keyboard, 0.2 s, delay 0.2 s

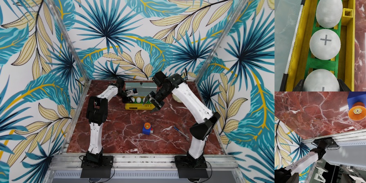R 69 603 353, -57 80 -21, 71 34 -62, 58. L -36 813 553, 63 77 9, 14 0 -99, 44. Camera 889, 1 78 62, 100 -1 0

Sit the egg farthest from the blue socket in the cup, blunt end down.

L> d2 r16 s10 i4 e2 l2 x4
